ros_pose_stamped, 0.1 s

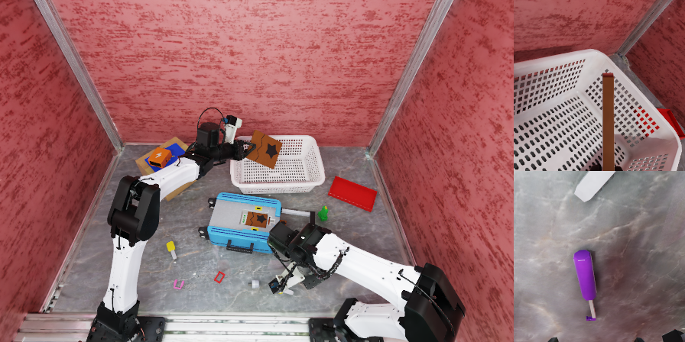R 141 -207 95, 14 -22 -97, 88 47 2, 39. L 546 -32 206, 52 -81 -28, -62 -58 53, 5. Camera -135 -45 882, 64 -1 -77, 1 -100 1
right_pose: {position: {x: 0.1411, y: -0.2072, z: 0.0953}, orientation: {x: 0.509, y: 0.850, z: -0.061, w: 0.116}}
right_gripper: {position: 0.0386}
left_pose: {position: {x: 0.5460, y: -0.0317, z: 0.2062}, orientation: {x: 0.783, y: -0.164, z: 0.420, w: 0.428}}
left_gripper: {position: 0.0049}

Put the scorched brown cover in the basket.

right_pose: {position: {x: 0.1331, y: -0.2123, z: 0.0957}, orientation: {x: 0.472, y: 0.872, z: -0.054, w: 0.113}}
right_gripper: {position: 0.0390}
left_pose: {position: {x: 0.5499, y: -0.0355, z: 0.1906}, orientation: {x: 0.790, y: -0.165, z: 0.413, w: 0.421}}
left_gripper: {position: 0.0000}
